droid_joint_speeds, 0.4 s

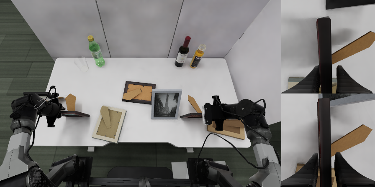R joints -12 70 -48 17 62 -112, 234 -295 180, 23 26 -94, 97 3 25, 19. L joints 21 69 -49 -6 61 -66, 227 377 178, 23 0 -97, 97 2 23, 20. Camera 3 -5 848, 44 2 -90, 3 -100 -1

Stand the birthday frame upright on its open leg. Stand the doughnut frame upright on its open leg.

[0.14, 0.16, -0.16, -0.11, -0.06, 0.19, 0.80, -0.08, 0.16, -0.15, 0.02, -0.02, -0.09, 0.80]
